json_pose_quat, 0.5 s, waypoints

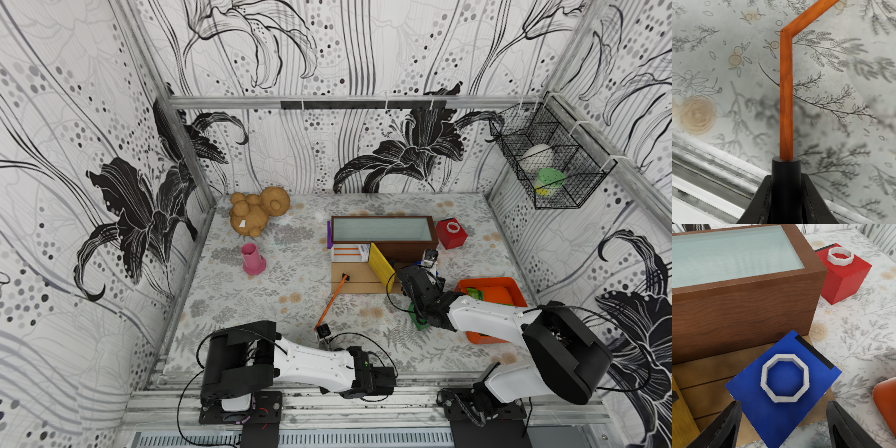R 321 -196 98, 80 -23 -55, -28 -96 -1, 63. L 87 85 41, 42 23 -87, 38 -92 -6, 17. Camera -146 69 908, 64 -1 -77, -2 -100 0
{"right": {"position": [0.321, -0.196, 0.098], "rotation": [0.064, 0.872, -0.124, 0.470], "gripper": 0.063}, "left": {"position": [0.087, 0.085, 0.041], "rotation": [0.078, -0.951, -0.182, -0.238], "gripper": 0.017}}

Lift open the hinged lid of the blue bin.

{"right": {"position": [0.324, -0.196, 0.103], "rotation": [0.078, 0.865, -0.136, 0.477]}, "left": {"position": [0.087, 0.085, 0.042], "rotation": [0.078, -0.951, -0.182, -0.239], "gripper": 0.000}}
